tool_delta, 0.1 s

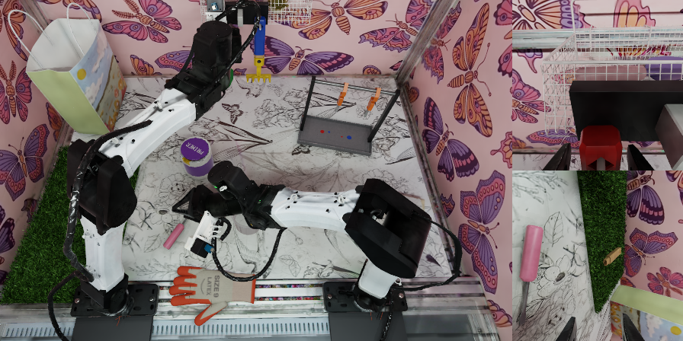R -165 714 272, -87 49 3, -48 -87 8, 34. L -77 495 649, -2 12 99, 100 1 2, 44. Camera 849, 1 88 48, 100 -2 0

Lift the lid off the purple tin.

R497501497500498502501 L501501495500500499501
